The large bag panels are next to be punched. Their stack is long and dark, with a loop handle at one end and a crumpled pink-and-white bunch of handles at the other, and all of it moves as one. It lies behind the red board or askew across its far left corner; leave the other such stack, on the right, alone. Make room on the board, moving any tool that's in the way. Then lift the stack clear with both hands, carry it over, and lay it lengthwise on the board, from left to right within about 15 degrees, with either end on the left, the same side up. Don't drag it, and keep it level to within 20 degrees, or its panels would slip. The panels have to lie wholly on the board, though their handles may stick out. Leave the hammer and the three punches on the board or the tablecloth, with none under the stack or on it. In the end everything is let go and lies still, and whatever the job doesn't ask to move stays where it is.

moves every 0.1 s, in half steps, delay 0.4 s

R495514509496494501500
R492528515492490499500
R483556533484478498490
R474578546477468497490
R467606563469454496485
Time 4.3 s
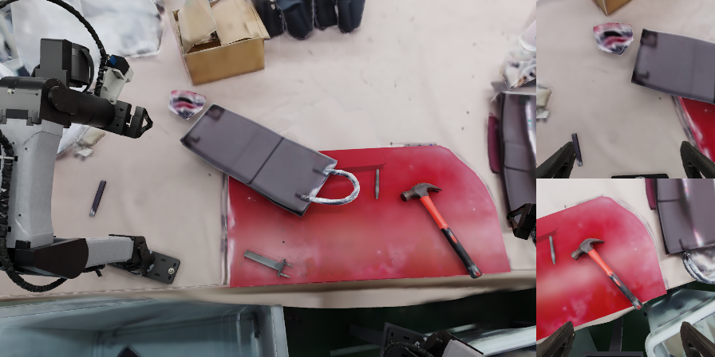C568 R625648287512589543595501470093 L421648348515589542594499467093

R466622574465448495490
R463632580463442495485
R463634582465440493489
R466622574467442493487
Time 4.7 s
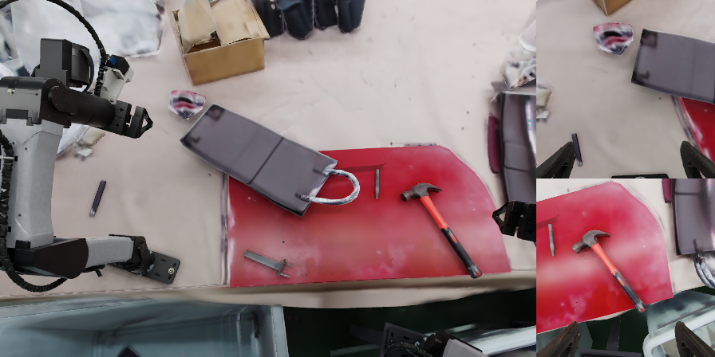C568 R622657292507593536598500481081 L421648348515589542594499467093

R467610565471446494492
R475586554475454496491
R481562549481460495495
R487536538489470495495
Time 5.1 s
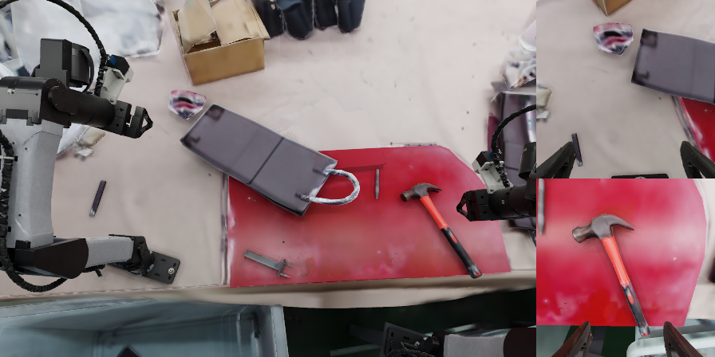C568 R615680304499599516599500510062 L421648348515589542594499467093

R487524524491476495500
R491510509493484497500
R495502505494490499500
R498498500496494499500
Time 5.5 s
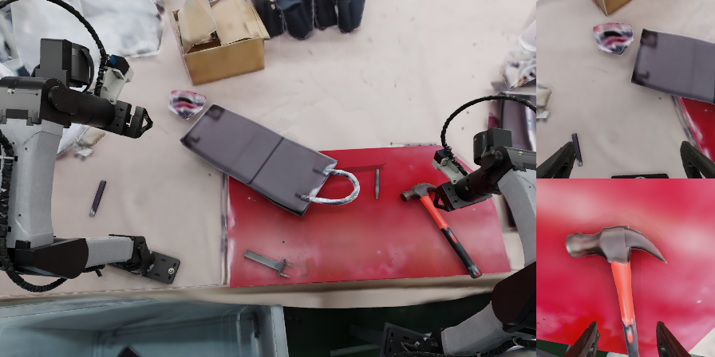C568 R611696313498600502595502532051 L421648348515589542594499467093

R498498498496494499500
R497498496494496499500
R495500495494496501500
R495500495494496501500
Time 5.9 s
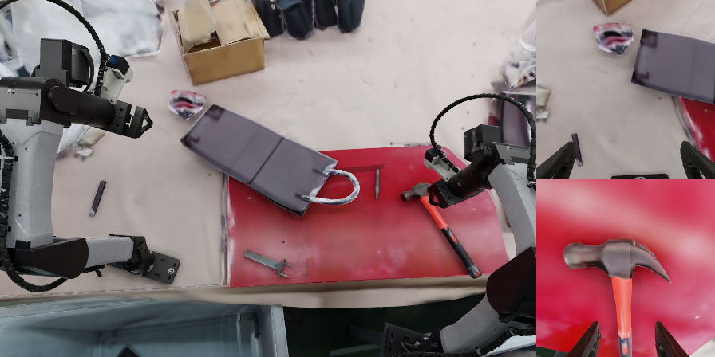C568 R610698316499600500593501538049 L421648348515589542594499467093

R495500491494498501500
R497500492
R497500496
hold
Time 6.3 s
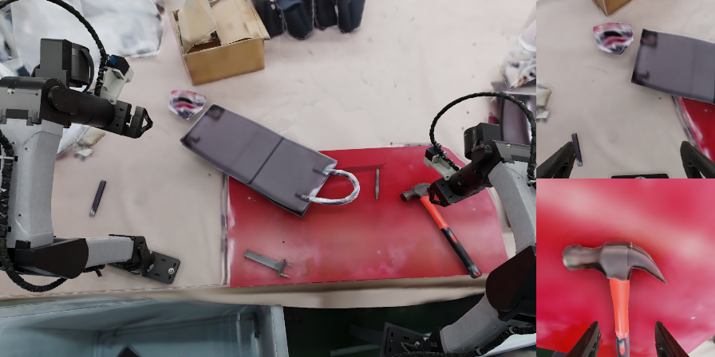C568 R611698317499600500592501539049 L421648348515589542594499467093

hold
hold
hold
hold
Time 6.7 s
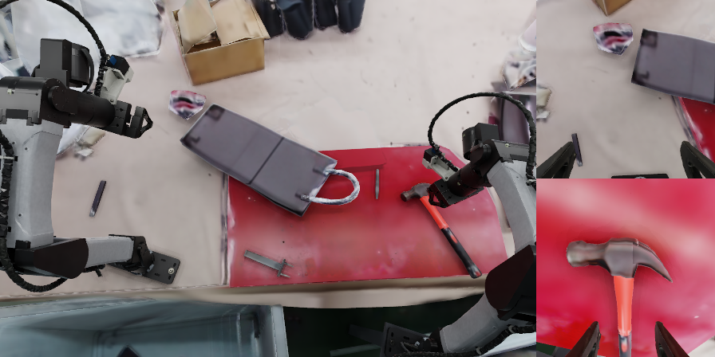C568 R610698316499600498592502540049 L421648348515589542594499467093

R498514502
R498528502502498500500
R497548505
R494564501
R496562503
R497554507
R501544508
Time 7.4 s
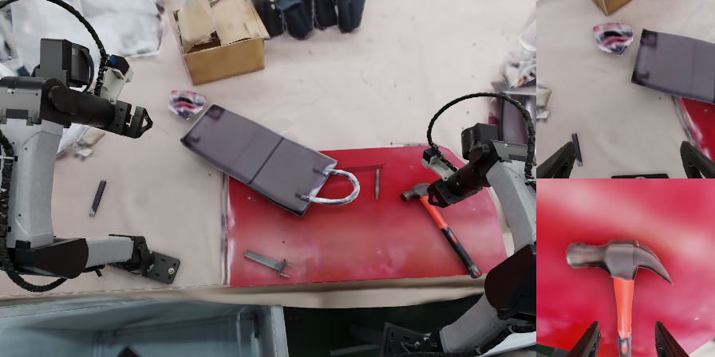C568 R610699316499600498592502540049 L421648348515589542594499467093

R501538506
R500530502
R500522500
R500514498
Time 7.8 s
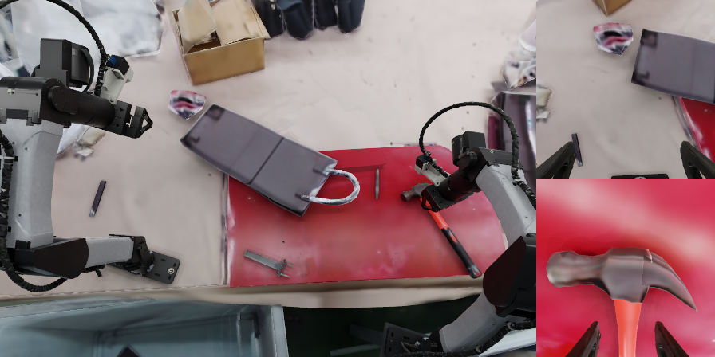C568 R609707316499600497591502541049 L421648348515589542594499467093

R499512496
R499512494
R499510494
R500504498
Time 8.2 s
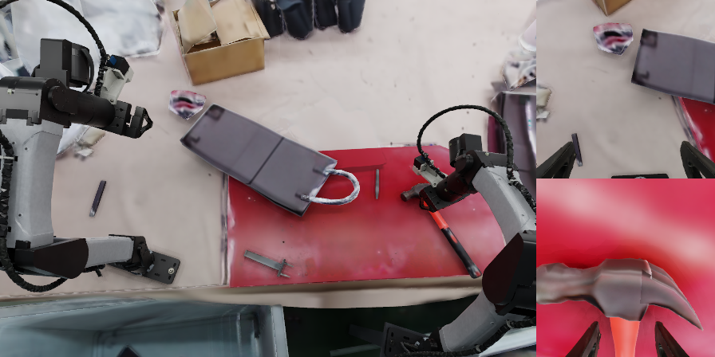C568 R609710317499600499591501541049 L421648348515589542594499467093

hold
hold
R500500500500500500460
R500500500500500500460
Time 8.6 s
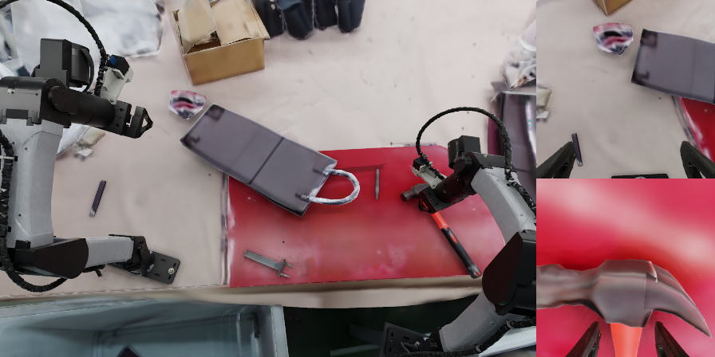C568 R609712316499600498591502541049 L421648348515589542594499467093

R500500500500500500471
R500500500500500500479
R500500500500500500479
R500500500500500500478
